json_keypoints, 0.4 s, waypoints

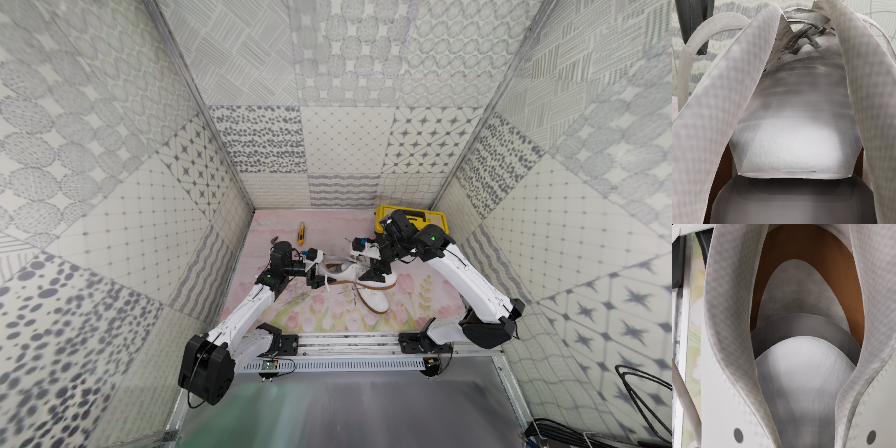R 185 -31 335, -1 67 -74, 100 -3 -4, 90. L 193 67 284, -2 -100 -8, -100 2 4, 72. Camera -101 65 913, 63 -2 -78, -1 -100 1
{"right": {"points": [185.9, -111.9, 424.0, 130.3, -29.6, 337.2, 239.8, -33.2, 332.8]}, "left": {"points": [195.9, 186.2, 293.7, 147.2, 67.7, 285.2, 238.6, 65.6, 281.9]}}

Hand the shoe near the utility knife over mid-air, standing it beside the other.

{"right": {"points": [191.9, -100.0, 401.3, 138.6, -19.0, 311.5, 248.9, -27.5, 306.7]}, "left": {"points": [197.4, 186.2, 297.0, 169.9, 67.0, 287.8, 221.2, 66.3, 286.9]}}
